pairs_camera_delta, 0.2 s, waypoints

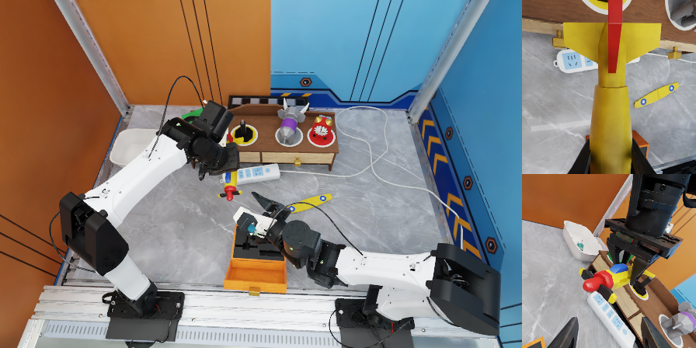R -28 75 757, -65 -57 50, 56 -81 -19, 54. L -81 -19 840, 30 23 92, 95 -17 -27, 31. Camera 905, -2 -54 -84

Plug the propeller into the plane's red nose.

R: position x=+6 y=+15 z=-1 rotation rx=+8.9 ry=+9.1 rz=-8.9 grip=-1 | L: position x=+0 y=+30 z=+2 rotation rx=-5.0 ry=-1.3 rz=+15.4 grip=-31
